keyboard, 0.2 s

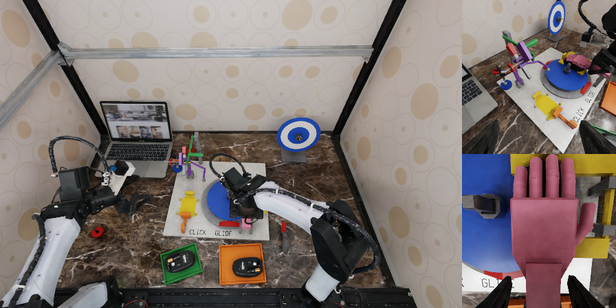R 52 793 404, 1 97 26, 100 0 -4, 61. L -278 653 416, 69 44 58, 65 -1 -76, 90. Camera 879, 0 76 65, 100 0 0

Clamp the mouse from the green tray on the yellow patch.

R> r13 s1 L> a1 r1
